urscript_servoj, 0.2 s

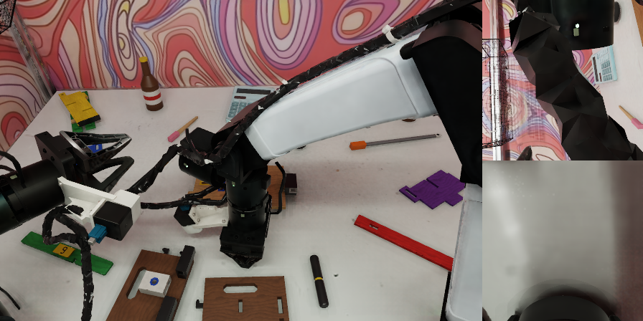R joints 58 106 67 -51 -1 -22, 172 -33 13, -1 0 -100, 98 -19 -1, 53. L joints -37 20 17 -5 2 96, 202 140 212, 76 -64 -16, -6 17 -98, 37. Camera -127 -34 495, 74 2 -68, 0 -100 -3
servoj([1.0052, 1.8550, 1.1746, -0.8883, -0.0122, -0.3781]) # right
rq_move(113) # right
servoj([-0.6482, 0.3574, 0.3009, -0.0914, 0.0416, 1.6824]) # left
rq_move(155) # left

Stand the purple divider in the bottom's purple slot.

servoj([1.0078, 1.8599, 1.1766, -0.8721, -0.0006, -0.3774]) # right
rq_move(221) # right
servoj([-0.6482, 0.3574, 0.3011, -0.0914, 0.0416, 1.6815]) # left
rq_move(153) # left
